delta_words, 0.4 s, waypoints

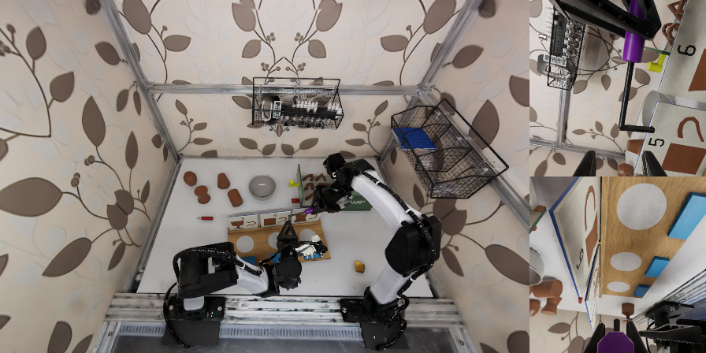R 176 710 417, -47 88 -6, 23 5 -97, 16. L 81 712 351, 8 1 100, 23 97 -3, 35. Camera 898, -1 77 63, 100 1 0

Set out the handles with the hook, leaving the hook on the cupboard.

R left 18 up 59 away 39 tipaway 19 ccw 19 tipright 5 close 16 L left 103 down 1 away 27 tipnear 11 tipright 23 open 1
